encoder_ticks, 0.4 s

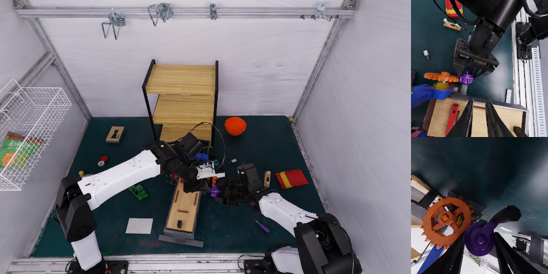R joints 20 74 30 -4 -29 119, 266 -119 77, 38 66 -65, -90 12 -41, 50. L joints -50 105 95 -55 23 32, 231 -71 177, -4 -54 -84, -100 -2 6, 21. Camera -139 -67 873, 66 0 -75, -1 -100 0
2280,2888,2391,2002,1715,3399,50,1475,3243,3129,1420,2305,2416,21

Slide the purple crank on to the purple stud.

2307,2851,2335,2103,1782,3400,10,1475,3243,3129,1420,2305,2416,21
